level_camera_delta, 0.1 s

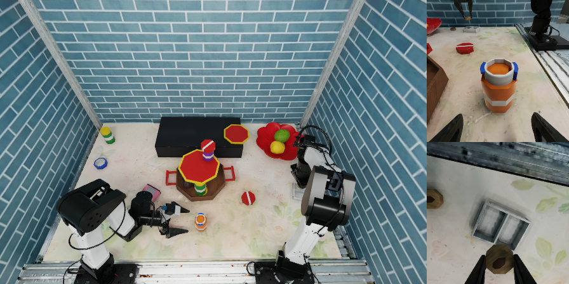R 385 812 445, 22 97 0, 22 -5 -98, 29. L -98 837 293, 96 27 1, 1 -1 -100, 74. Camera 890, 1 77 64, 100 -1 0

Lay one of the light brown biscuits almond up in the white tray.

R509499518507454498498 L500500500500500500501
